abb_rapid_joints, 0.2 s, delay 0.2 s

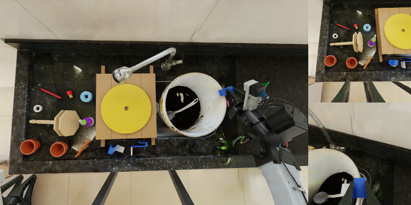R joints -19 118 78 4 -33 -24, 544 -325 181, 82 29 -49, 34 -94 3, 18. L joints 23 68 62 -52 13 19, 288 308 261, 57 -1 -82, -1 -100 0, 31. Camera 459 -10 692, 8 -7 -99, -1 -100 6
T_ROB_R: MoveAbsJ [-19.4,117.6,78.1,3.8,-32.9,-23.5], vmax, fine, tool0;
T_ROB_R: g_MoveTo 18.2;
T_ROB_L: MoveAbsJ [22.6,67.6,61.7,-51.6,13.2,19.4], vmax, fine, tool0;
T_ROB_L: g_MoveTo 31.0;

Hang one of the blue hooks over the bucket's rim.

T_ROB_R: MoveAbsJ [-20.1,118.9,76.1,6.4,-33.8,-24.0], vmax, fine, tool0;
T_ROB_R: g_MoveTo 0.0;
T_ROB_L: g_MoveTo 31.2;
